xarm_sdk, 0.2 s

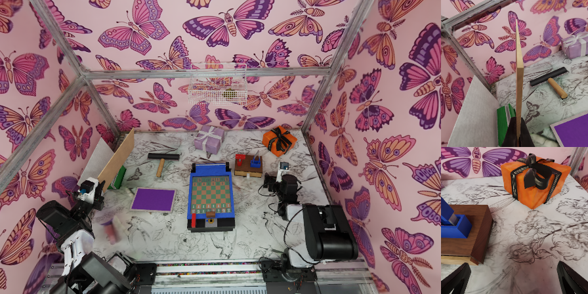R 377 -320 77, 89 -5 -45, -7 -100 -3, 92. L 282 413 211, 97 -20 -13, -24 -90 -37, 2. Camera -93 -46 888, 63 -1 -78, -2 -100 -1
right.set_servo_cartesian([377.2, -319.7, 77.4, -176.7, -63.1, -7.2])
right.set_gripper_position(850)
left.set_servo_cartesian([282.2, 413.1, 211.0, -109.8, -66.8, -83.4])
left.set_gripper_position(21)

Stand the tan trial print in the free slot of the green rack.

left.set_servo_cartesian([291.8, 448.5, 200.3, -103.0, -74.9, -81.5])
left.set_gripper_position(0)
